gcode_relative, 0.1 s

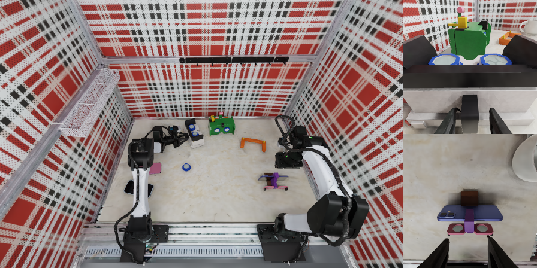R 261 -336 170, 17 -1 -99, 1 -100 1, 42. L 544 157 43, 36 -92 -15, -93 -37 -1, 40. Camera -122 51 885, 63 0 -77, 0 -100 0

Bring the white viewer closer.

T1 G91 G1 X0.0 Y0.0 Z0.0 A0.0 B0.0 C0.0 S41.5
T2 G91 G1 X1.2 Y0.1 Z0.8 A0.2 B-0.7 C-0.1 S39.6
